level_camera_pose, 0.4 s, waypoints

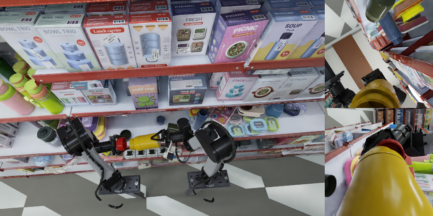R -55 903 317, -97 22 -8, -22 -97 0, 81. L -223 958 328, 90 31 31, -13 -50 86, 67. Camera 1181, -2 87 50, 100 2 0
R486726329403522492478403500081 L444740332590531531487450586067

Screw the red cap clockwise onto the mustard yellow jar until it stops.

R485721331402518493483402491061 L445738332591529531486452587053
